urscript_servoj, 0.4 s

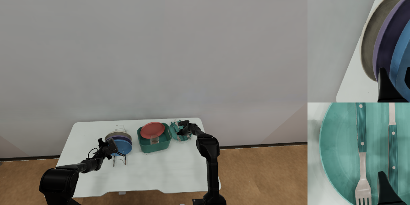R joints -2 138 -94 11 28 -22, 521 -287 51, 35 7 -93, 22 -97 1, 31. L joints -6 93 -28 1 -31 64, 380 256 198, 84 -12 -53, -53 -38 -75, 26. Camera -90 2 1056, 70 -5 -72, -5 -100 2
servoj([-0.0379, 2.4130, -1.6473, 0.1964, 0.4932, -0.3842]) # right
rq_move(175) # right
servoj([-0.0991, 1.6154, -0.4829, 0.0122, -0.5446, 1.1168]) # left
rq_move(187) # left

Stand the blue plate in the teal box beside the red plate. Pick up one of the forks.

servoj([-0.0450, 2.4991, -1.6964, 0.2228, 0.4710, -0.4252]) # right
rq_move(178) # right
servoj([-0.1008, 1.6745, -0.5211, 0.0191, -0.5756, 1.1186]) # left
rq_move(184) # left
